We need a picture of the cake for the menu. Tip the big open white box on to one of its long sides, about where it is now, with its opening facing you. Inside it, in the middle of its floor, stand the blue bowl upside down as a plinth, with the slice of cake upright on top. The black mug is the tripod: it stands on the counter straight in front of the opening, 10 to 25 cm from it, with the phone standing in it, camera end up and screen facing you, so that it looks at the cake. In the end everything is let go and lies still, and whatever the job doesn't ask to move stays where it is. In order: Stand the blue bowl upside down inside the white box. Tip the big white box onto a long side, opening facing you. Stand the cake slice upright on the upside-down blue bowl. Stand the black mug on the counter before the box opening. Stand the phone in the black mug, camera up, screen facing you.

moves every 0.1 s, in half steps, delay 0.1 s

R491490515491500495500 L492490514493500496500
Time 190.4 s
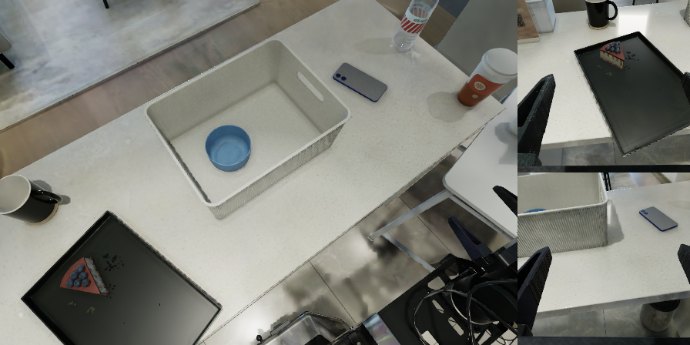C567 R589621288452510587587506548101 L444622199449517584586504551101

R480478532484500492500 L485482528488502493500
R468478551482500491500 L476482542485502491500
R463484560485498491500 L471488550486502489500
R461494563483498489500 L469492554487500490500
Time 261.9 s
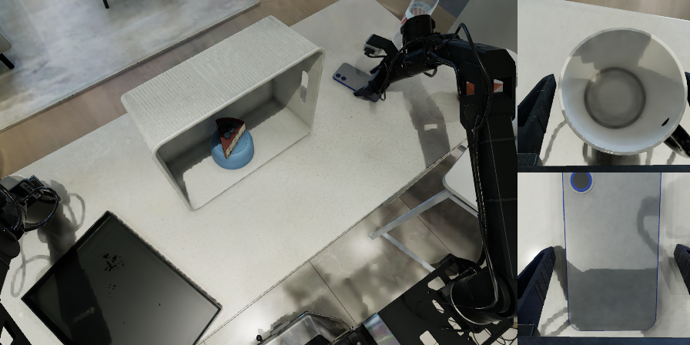C567 R577682399457583535561498579095 L368661306445564553569500572100

R499504497
R499504497
R499504497
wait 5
R498502499498500499463 L500500500500500500475
R498502499498500499463 L500500500500500500475
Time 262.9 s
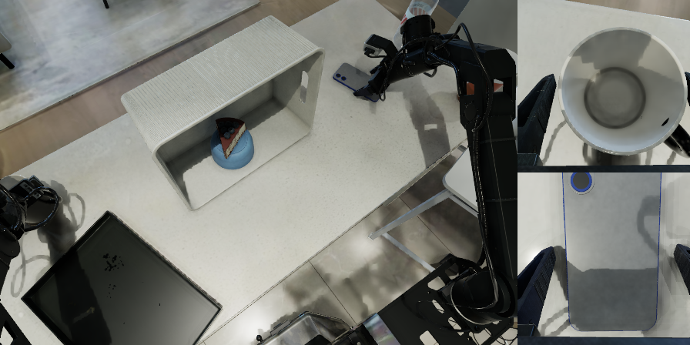C567 R577682398457583535561499579089 L368661306445564553569500572094

R503500502501500498477 L500500500500500500486
R508500503501500498488 L500500500500500500487
R508500503501500498488 L500500500500500500487
R507500504501500498488
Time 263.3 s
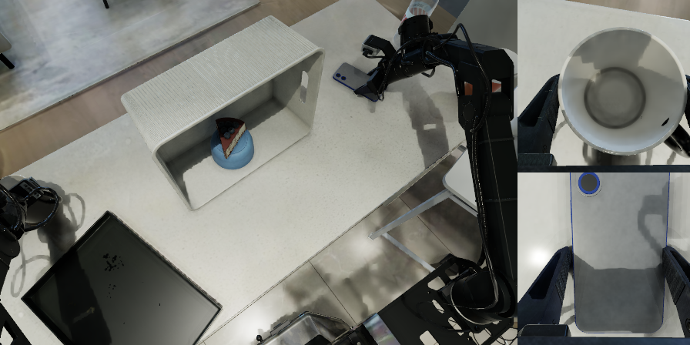C567 R576682398457584534561499580071 L368661306445564553569500572089

R503502502
hold
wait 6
R505486496 L507474493
R508470491502498501490 L515450488
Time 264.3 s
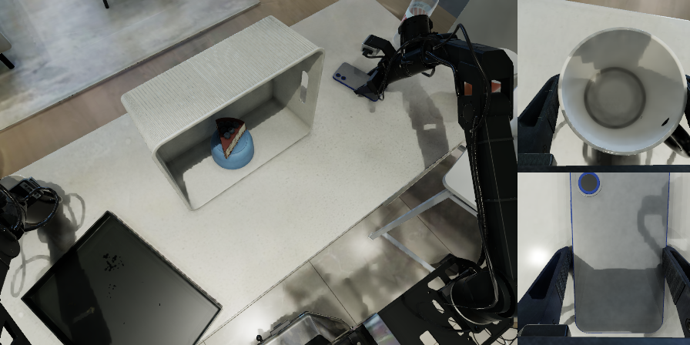C567 R576682398457584534560499580071 L368661306445565553569500572089

R510450487501496503490 L533426481502504504490
R510430487503494507490 L546406479507508507490
R507424497506492509490 L560410483510514506490
R502424504510488511490 L566428484511518505490
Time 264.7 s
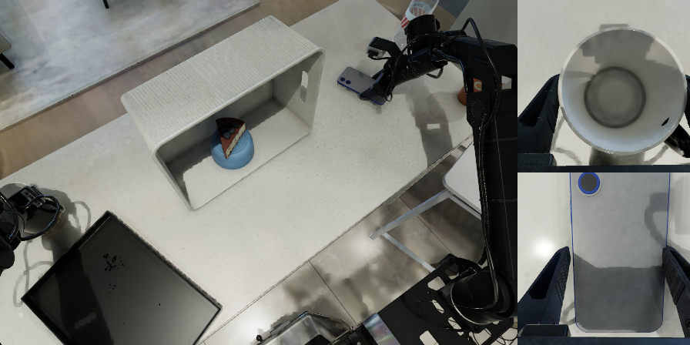C567 R579679393456585529558502582071 L375655300448567552572502570089

R501436506511488509490 L558454482507516504490
R498444499509490508490 L560472479505516503490
R493446489508488510490 L564474481507516504490
R491444485509486512490 L568470481508518503490
